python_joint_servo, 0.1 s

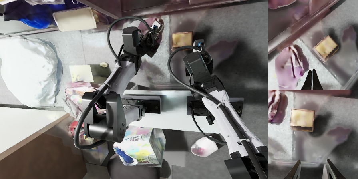R joints 27 85 22 -11 8 21, 219 -92 265, 32 0 -95, 8 -100 2, 44. L joints -3 106 37 4 27 31, 328 84 263, 36 -46 -81, -67 -73 12, 1. Camera 280 -3 958, -27 29 -92, -7 -96 -28
right.servo_j([0.463, 1.482, 0.389, -0.192, 0.145, 0.360])
right.gripper.move(0.044)
left.servo_j([-0.048, 1.853, 0.643, 0.070, 0.463, 0.549])
left.gripper.move(0.001)

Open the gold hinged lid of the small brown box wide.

right.servo_j([0.591, 1.876, 0.360, 0.175, 0.207, 0.533])
right.gripper.move(0.040)
left.servo_j([-0.091, 2.200, 0.716, 0.319, 0.611, 0.685])
left.gripper.move(0.000)
